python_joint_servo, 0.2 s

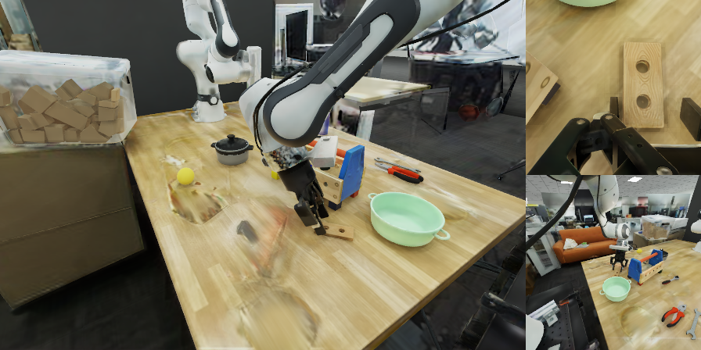R joints 12 50 13 -91 -15 110 -4, 511 194 25, -42 -26 -87, -56 83 3, 61. Camera 217 594 426, 69 -53 -49, -61 -79 -1
arm.servo_j([0.203, 0.872, 0.231, -1.583, -0.254, 1.912, -0.078])
arm.gripper.move(0.061)

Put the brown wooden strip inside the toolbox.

arm.servo_j([0.221, 0.907, 0.219, -1.538, -0.272, 1.896, -0.067])
arm.gripper.move(0.060)
